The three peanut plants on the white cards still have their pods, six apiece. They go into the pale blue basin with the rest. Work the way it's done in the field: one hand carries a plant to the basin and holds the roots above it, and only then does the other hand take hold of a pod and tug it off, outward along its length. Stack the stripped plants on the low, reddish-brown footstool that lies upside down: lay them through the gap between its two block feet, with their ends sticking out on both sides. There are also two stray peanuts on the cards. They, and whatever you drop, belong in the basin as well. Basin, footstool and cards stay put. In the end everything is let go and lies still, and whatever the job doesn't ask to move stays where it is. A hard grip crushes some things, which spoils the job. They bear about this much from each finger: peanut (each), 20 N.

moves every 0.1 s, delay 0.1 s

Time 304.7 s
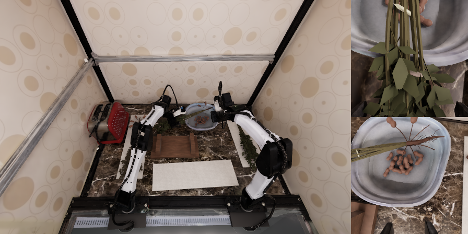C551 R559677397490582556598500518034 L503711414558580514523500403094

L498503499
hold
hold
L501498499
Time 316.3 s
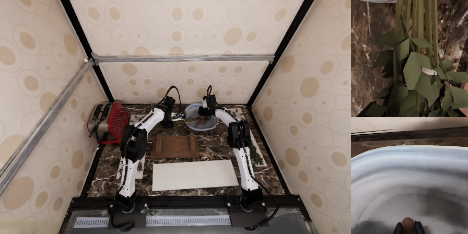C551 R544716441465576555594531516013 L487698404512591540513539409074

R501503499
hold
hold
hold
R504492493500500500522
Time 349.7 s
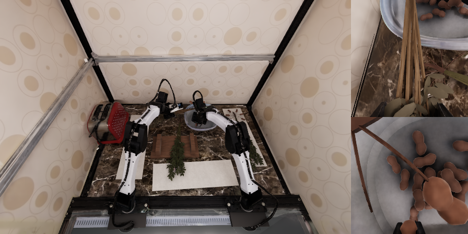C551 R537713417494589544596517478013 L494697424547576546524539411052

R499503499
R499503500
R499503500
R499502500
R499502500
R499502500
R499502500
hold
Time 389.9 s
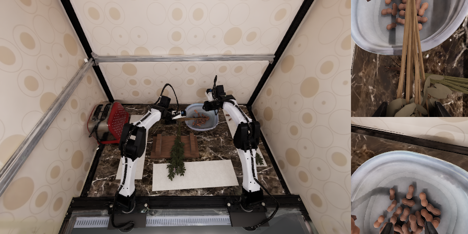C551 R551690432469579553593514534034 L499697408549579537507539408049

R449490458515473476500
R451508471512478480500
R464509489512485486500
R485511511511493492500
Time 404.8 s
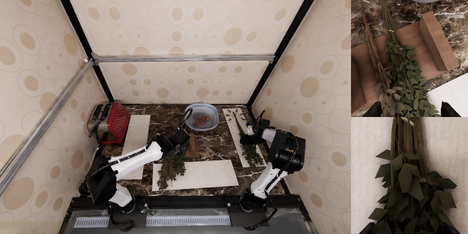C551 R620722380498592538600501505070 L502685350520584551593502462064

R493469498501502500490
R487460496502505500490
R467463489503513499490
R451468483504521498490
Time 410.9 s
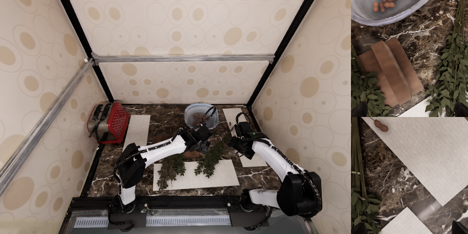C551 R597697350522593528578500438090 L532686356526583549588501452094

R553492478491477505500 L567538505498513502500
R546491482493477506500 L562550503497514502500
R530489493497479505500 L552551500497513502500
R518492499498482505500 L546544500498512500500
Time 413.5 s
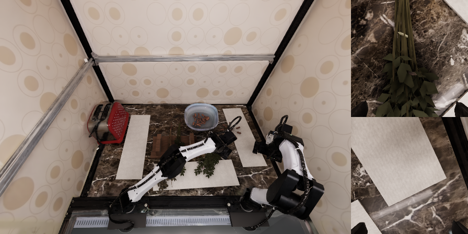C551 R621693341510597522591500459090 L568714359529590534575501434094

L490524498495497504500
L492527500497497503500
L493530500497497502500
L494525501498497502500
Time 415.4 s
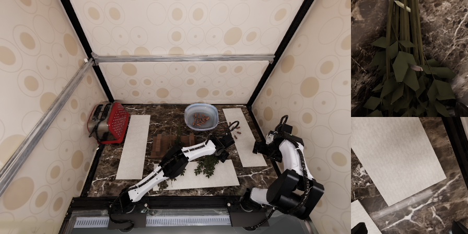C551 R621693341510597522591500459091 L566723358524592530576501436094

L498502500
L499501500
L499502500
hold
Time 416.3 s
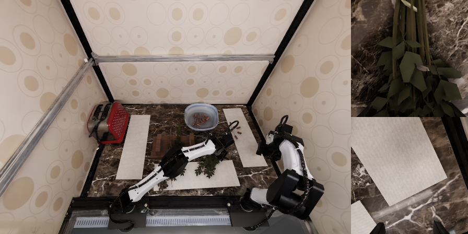C551 R621693341510597522591500458047 L565723358524592530577501436073

R500500500500500500491 L496490500500501501460
L496479500500501501460
L495465500501501500490
L496453499
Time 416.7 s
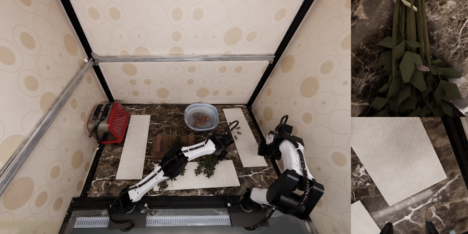C551 R621693341510597522591500458035 L564723358522593529577502436072

L496437497504501496490
L496420495505501493490
L489407501508503492490
L484398508510505491490
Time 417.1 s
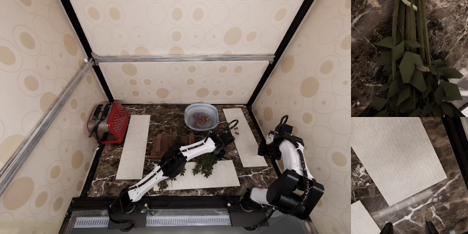C551 R621693341510597522591500458035 L560718357517595526577504436072

R490500509501500500500 L471407528513511494490
R481499517502499501500 L459424545514516498490
R461497535504498502500 L448443555515520503490
R448496549506499503500 L444454558515523505490
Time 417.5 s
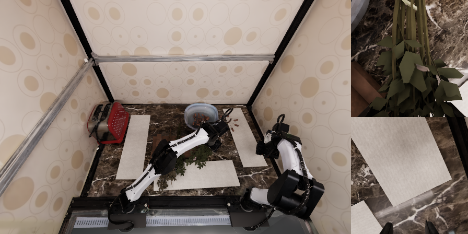C551 R617693344509597522592501461035 L548700365519593531572508431072

R440494558508501504500 L447458554515524503490
R440494560508504505500 L453454551515525500490
R442494561509505505500 L457453550515524497490
R442494562509505505500 L456454551516522497490
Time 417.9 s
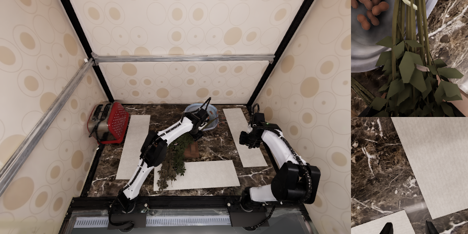C551 R596692361502596528595507468035 L525701383512594531559518421072

R441494561509505505500 L454459551516521497490
R440493562509504505500 L453462551516521497490
R439493562509504505500 L451464552515520498490
R439494561508503505500 L450464552516520499490
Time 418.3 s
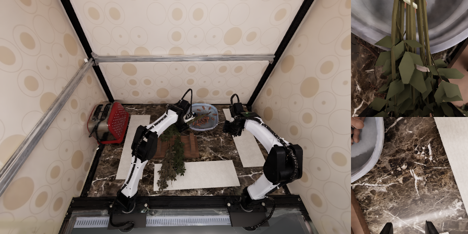C551 R576690380497594535594514470035 L504701399512594533547524415072

R438495560508503504500 L460468549516520498490
R438496559508502504500 L470474548516520498490
R440497557507501504500 L488481538514517497490
R442498554506501504500 L500487529512514496490
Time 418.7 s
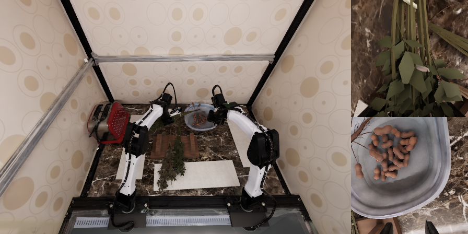C551 R554688401491590543594522473035 L482701412512593536538529412072

R455500542504501503500 L513483517511512495490
R465503529502501501500 L519477513511510495490
R479505514 L519476510510508495490
R488506508 L518476509509506495490
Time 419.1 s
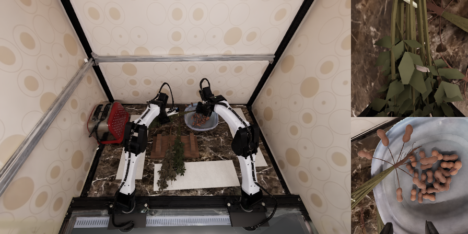C551 R538686416486586549593528477035 L479703415513592537532532411072

R495507501498502498500 L518477508509506494490
R498509498498502498500 L518477508508505494490
R499509497498502498500 L516478507508505495490
R498509497 L513479505506503496490
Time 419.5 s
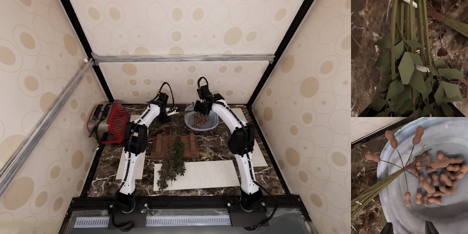C551 R536686418486586549593529476035 L481703417516591539530533410072

R498509497 L508480504505502497490
R498509497 L503482502504500498490
R498509498 L500483503504500499490
R499509498 L499485503503499499490
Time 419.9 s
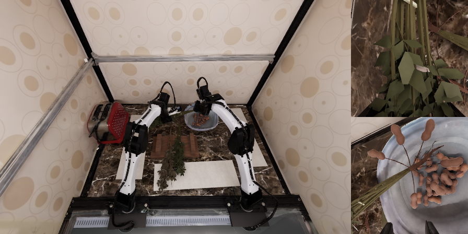C551 R536686418487586549593528475035 L484701417520589541528535410072

R501507499 L498490502
R501506500 L498497501
R501503500
hold
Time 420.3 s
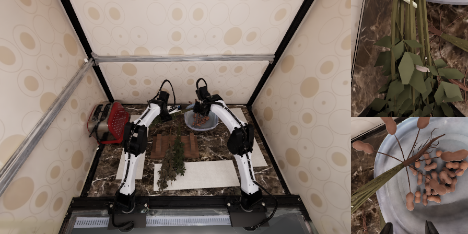C551 R536688417488587548593527474035 L484698418520588543528537411072

hold
hold
L499502499
L499503499
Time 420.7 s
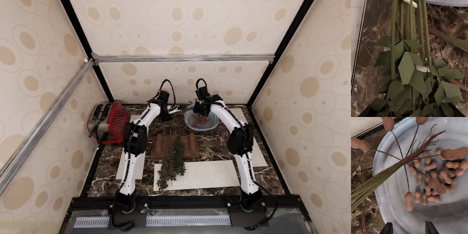C551 R536688417489587548593526474035 L484697418521588543528537412072

L499503499
L499503499
L499502500
L499503500
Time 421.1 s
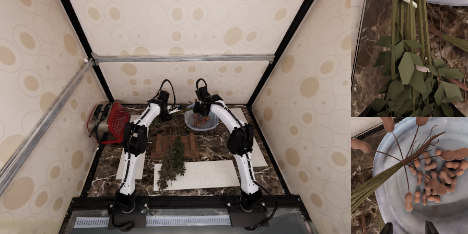C551 R536688417489587548593526474035 L484697418520588543528537411072

L500503500
L500502500
L500502500
L499502500
L500502500
R498507502499498501500 L500502500500500501490
R496515503498497500500 L500502500499499502490
R492526505497496500500 L499502500499499503490
R489536506496494500500 L498503501499498504490
R489539511497495501500 L499508499498498505490
R490536514498496501500 L500512498496498505490
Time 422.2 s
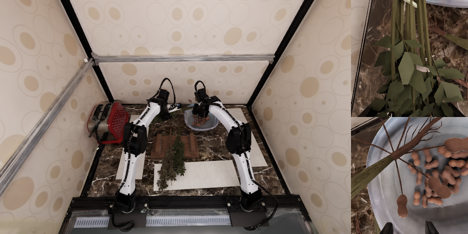C551 R535695418488589545594525475035 L483694418519587545529538412072

R491525513500497501500 L501515497496499504490
R493515512501497501500 L503515497496500503490
R494505509502498501500 L502512496497500502490
R495496509503498502500 L502511498
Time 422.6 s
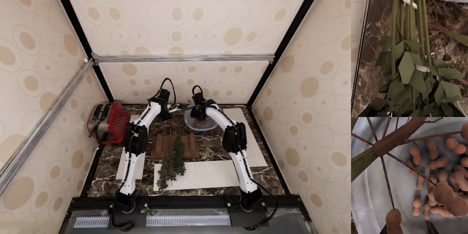C551 R533705419488590541594523476035 L483695418516589543529538412072

R495493508504498502500 L502511498
R496494507503498502500 L501510498
R496495506503498502500 L501505499
R496496505502498501500
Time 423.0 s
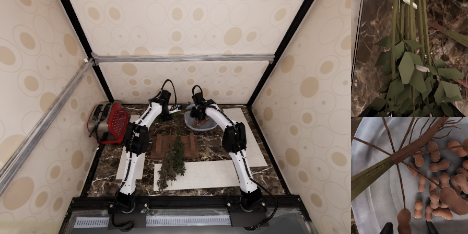C551 R532705420487590542594524476035 L483697418515590542529537411072

R496496504
R497497503
hold
R500503500
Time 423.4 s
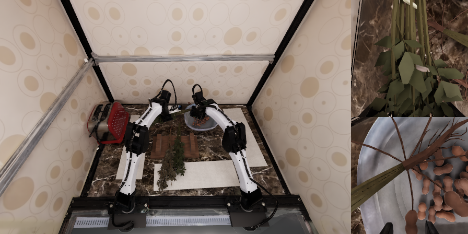C551 R532703421486589544594526478035 L483698418514590542529537411072

R500502500
hold
hold
hold
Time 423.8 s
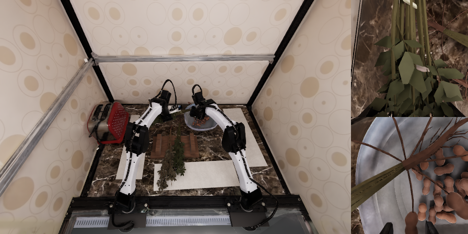C551 R531704422486589544594526478035 L483698418514590542529537411072

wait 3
R501503500500500500495
R502505501500500500495
R502507502500500500494
R503509503500500500494
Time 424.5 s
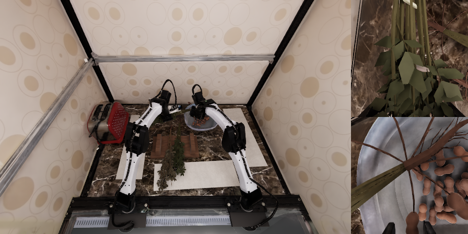C551 R531704422486589544594526479030 L484698418514590542529537411072

R503510502499500500494
R503510502499500500494
R502509500499500500494
R502506500500500500494
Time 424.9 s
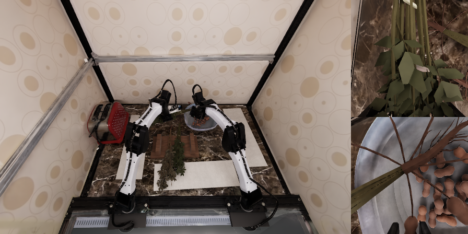C551 R532705422486589544594526479021 L484698418514590542529537411071

R501505500500500500494
R502505500500500500494
R502502500500500500494
hold
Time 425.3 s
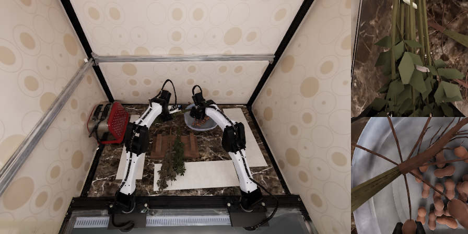C551 R532706422486589544594526479013 L484698418514590542529537411071

R499500493
R497501486
R496499479
R496491478 L498494503
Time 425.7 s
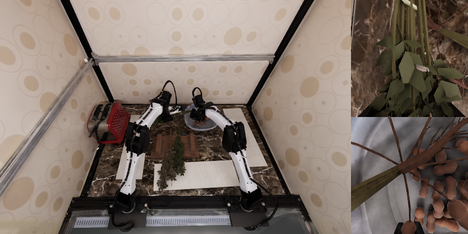C551 R532711421485589542594526479011 L484700416514591539527535410071

R494486482 L499491507504500498490
R492485485 L498491508505499498490
R494492494501501501500 L497492506504499499490
R499496505502502502500 L496495500
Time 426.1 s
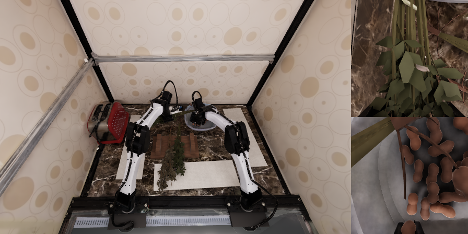C551 R532713415486591540595524479011 L485699418515590542527537411071

R501498510502502502500 L497497496
R501502510501502502500 L498498494
R500503507 L498497495
R499502506 L498497496
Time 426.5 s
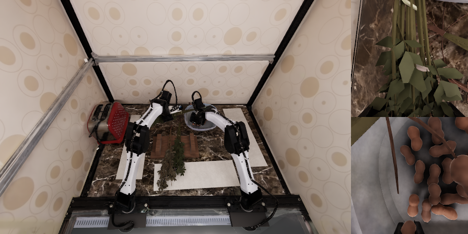C551 R532714416486590541595525479011 L485699418515589542528537412071

R498500504 L499498497
R497498504 L499500497
R497498504 L499502497
R497498503 L499503498
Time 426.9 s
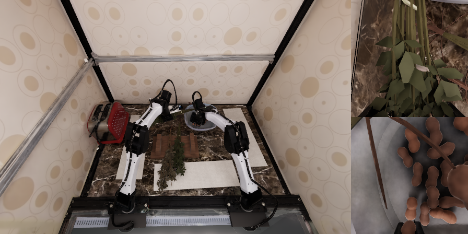C551 R532715416486590541594525479011 L484697418515589543528537412071

R498498503 L500502499
R498499502
hold
hold
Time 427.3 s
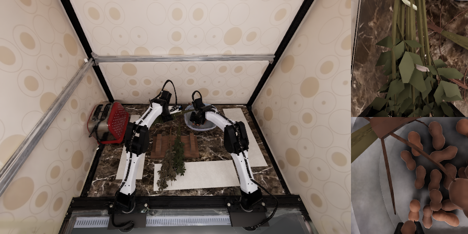C551 R532714417485590542594526478011 L484698417515590542528537411071

R500501498
R500501498
hold
hold
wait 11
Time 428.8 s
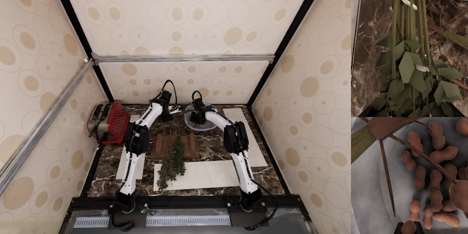C551 R532714417485590542594526478011 L484698417515590542528537411071

hold
hold
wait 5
R500487500501500500523
R500475500501500500523
